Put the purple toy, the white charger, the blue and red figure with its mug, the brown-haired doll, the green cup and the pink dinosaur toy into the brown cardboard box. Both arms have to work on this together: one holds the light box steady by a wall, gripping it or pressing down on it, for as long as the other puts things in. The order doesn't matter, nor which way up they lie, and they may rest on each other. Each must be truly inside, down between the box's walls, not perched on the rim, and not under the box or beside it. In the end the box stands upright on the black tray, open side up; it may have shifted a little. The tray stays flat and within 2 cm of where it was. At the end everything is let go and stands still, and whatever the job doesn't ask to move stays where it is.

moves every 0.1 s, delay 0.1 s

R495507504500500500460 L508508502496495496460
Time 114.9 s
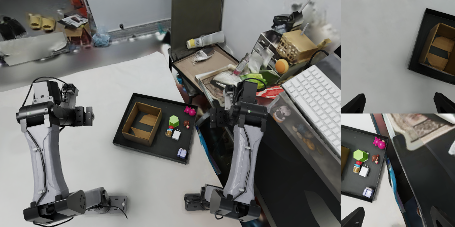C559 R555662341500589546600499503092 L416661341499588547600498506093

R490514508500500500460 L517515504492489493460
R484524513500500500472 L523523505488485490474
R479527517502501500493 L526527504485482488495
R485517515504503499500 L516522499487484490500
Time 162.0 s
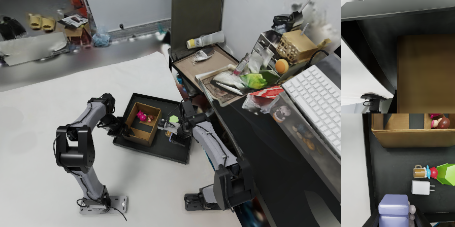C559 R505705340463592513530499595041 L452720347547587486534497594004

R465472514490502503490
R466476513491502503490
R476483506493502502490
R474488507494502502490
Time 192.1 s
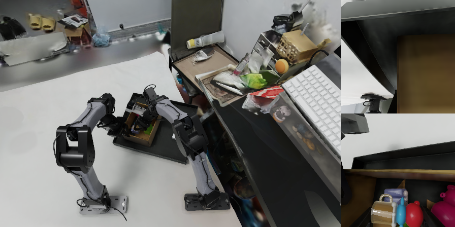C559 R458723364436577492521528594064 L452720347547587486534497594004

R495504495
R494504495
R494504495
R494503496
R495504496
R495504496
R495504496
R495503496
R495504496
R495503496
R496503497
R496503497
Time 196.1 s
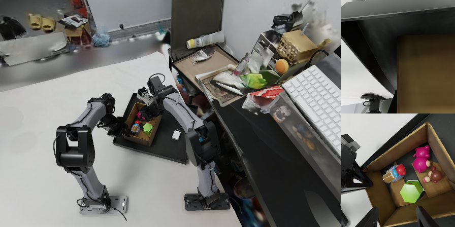C559 R473701363452587506570534563053 L452720347547587486534497594004

R553494495498530486500
R553495495498530486500
R552497494499530486500
R552498494499530486500
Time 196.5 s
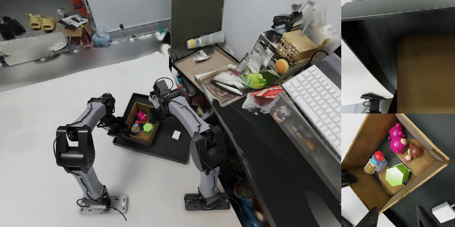C559 R485704360464593510586530541053 L451720347547587486534497594004

R551500495499531486500
R551501495499531485500
R549504495500530485500
R549506495500530485500
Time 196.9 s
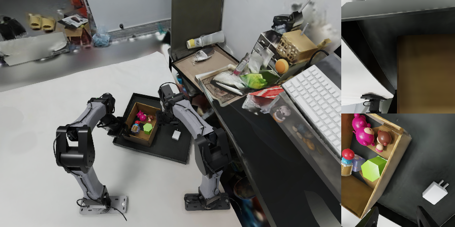C559 R495709357476597511596522515053 L451720347547587486534497594004

R546508496500530485500
R543510498501530485500
R536511501501528486500
R530513503502526487500
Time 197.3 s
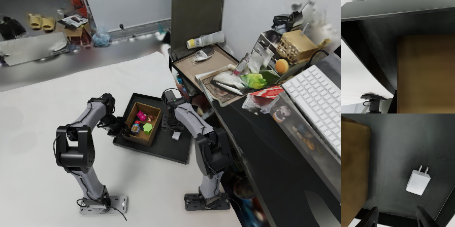C559 R504716353490599507599511489053 L451720347547587486534497594004

R525512506502522488500
R522514506502516489500
R520514505502511490500
R518512505503507491500
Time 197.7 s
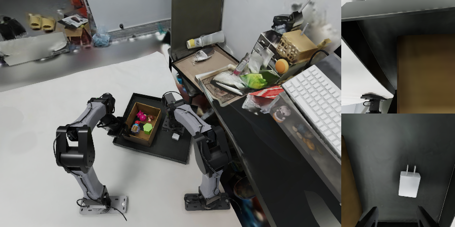C559 R506721353496600507596506472053 L451720347547587486534497594004

R517509505503505492500
R515508506504504493500
R515508505503503493500
R515508505503503493500
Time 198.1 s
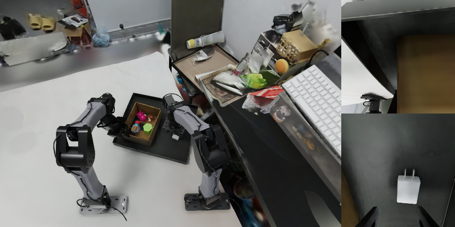C559 R507724353497600507595505469053 L451720347547587486534497594004

R515506505503503492500
R516503505503503492500
R516500505503503492500
R516499504503502493500
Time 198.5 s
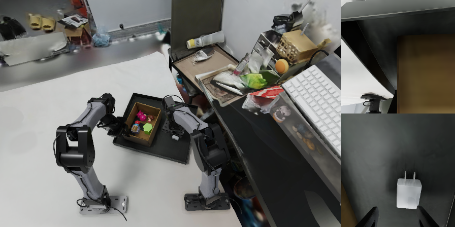C559 R507726354497600507595505468053 L451720347547587486534497594004

R516499504502502493500
R516499503502502493500
R515499503502502493500
R515499503502502493500
R515498503502502493500
R515498503502502493500
R515499503502502493500
R516499503502502493500
R516499503502502493500
R515498503502502493500
R515498503502502493500
R515499503502502493500
R516498503502502493500
R515499503502502493500
R515499503502502493500
R515498503502502493500
R515498503502502493500
R515499503502502493500
R515499503502502493500
R516499503502502493500
R515498503502502493500
R515498503502502493500
R519506503502502493510
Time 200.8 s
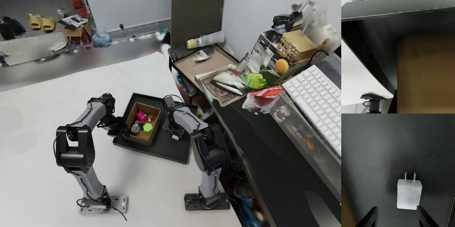C559 R507727354497600508595505468053 L451720347547587486534497594004

R523513502502502493510
R523520502502502493506
R521523504502502493500
R517515507503501493500
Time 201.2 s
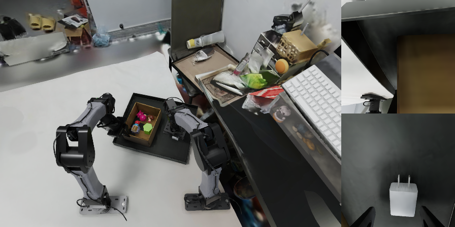C559 R509731352498600506594504466062 L451720347547587486534497594004

R515507508504500493500
R515499508504500494500
R515499507504500493500
R515499507504500493460
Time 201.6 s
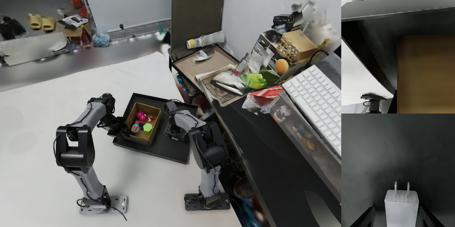C559 R509734352498600506594504466062 L451720347547587486534497594004

R515499507504500493460
R516498506503500493460
R516498505503500493465
R515499505503500493465
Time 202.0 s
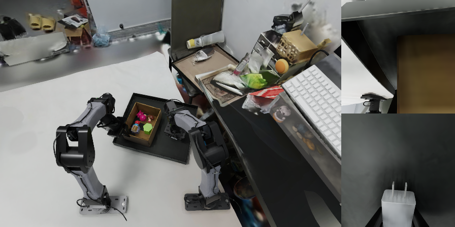C559 R509734353498600507594504466036 L451720347547587486534497594004

R515499505503500493465
R515484505503500494490
R515470504502500494490
R508450505503500496490
R500431505503499498490
R487421504505498501490
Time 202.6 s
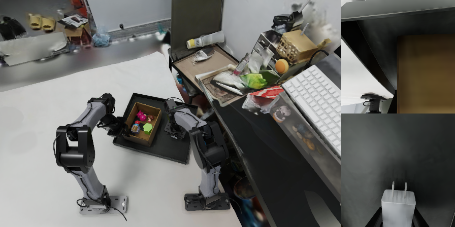C559 R509730354499600506594503466036 L451720347547587486534497594004

R479420499506499504490
R468427492505498507490
R462434488505499508490
R462444490504500508490
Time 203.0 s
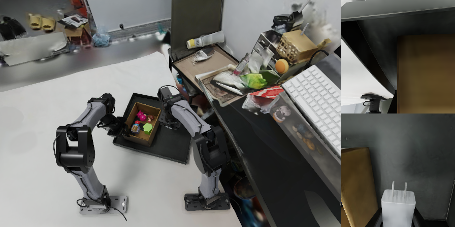C559 R500711358493599513595511470036 L451720347547587486534497594004

R464451492504501508490
R467458495503502507490
R467471498500502505490
R463482500498502503490
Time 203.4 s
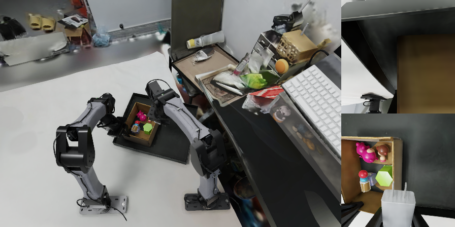C559 R486698358483597519594522473036 L451720347547587486534497594004

R463492501496502501490
R471509500493501498490
R479520501491501497490
R487525501491501495490
